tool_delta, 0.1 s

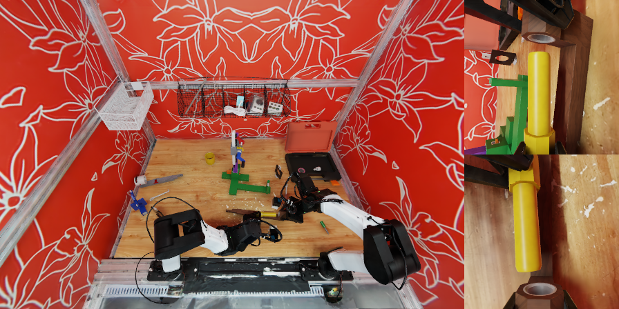R 221 829 348, -50 86 8, 15 -1 99, 31. L 109 824 342, 50 42 76, 1 87 -49, 24. Camera 881, -1 76 65, 100 1 0

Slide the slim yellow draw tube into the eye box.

R500500500500500500469 L500500500500500500476
